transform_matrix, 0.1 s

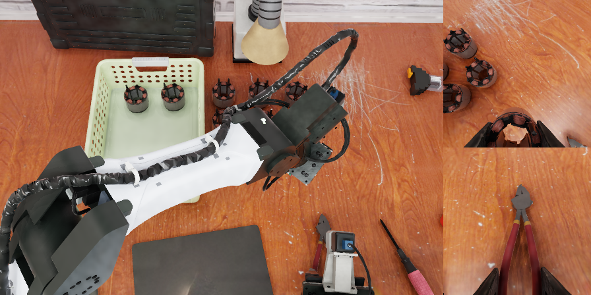R 139 -173 31, 66 -7 -75, -8 -100 2, 42. L 343 -147 92, 43 -39 -81, -67 -74 0, 47. Camera 1 10 732, 48 -2 -88, -1 -100 2
right matrix: 0.744 -0.078 0.664 0.139 -0.046 -0.997 -0.065 -0.173 0.667 0.018 -0.745 0.031; gripper: 0.042
left matrix: 0.606 -0.671 0.428 0.343 -0.545 -0.742 -0.391 -0.147 0.580 0.004 -0.815 0.092; gripper: 0.047

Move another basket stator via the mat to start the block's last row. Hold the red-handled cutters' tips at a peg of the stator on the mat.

right matrix: 0.687 -0.098 0.720 0.148 -0.066 -0.995 -0.072 -0.173 0.723 0.002 -0.691 0.041; gripper: 0.035
left matrix: 0.602 -0.675 0.426 0.356 -0.548 -0.738 -0.395 -0.162 0.581 0.005 -0.814 0.054; gripper: 0.040
